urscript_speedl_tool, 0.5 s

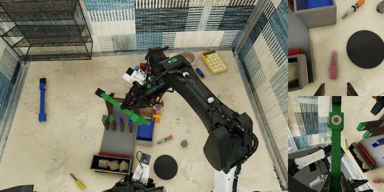R -68 595 292, -81 47 -34, 44 88 17, 14. L -13 773 88, 16 87 47, 95 -1 -30, 36. Camera 827, -1 87 49, 100 1 0

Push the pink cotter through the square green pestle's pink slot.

speedl(in_tool([0.000, 0.001, 0.000, -0.01, 0.00, 0.00]), a=5) # right
rq_move(255) # right
speedl(in_tool([-0.010, 0.000, 0.039, -0.01, 0.00, 0.01]), a=5) # left
rq_move(160) # left
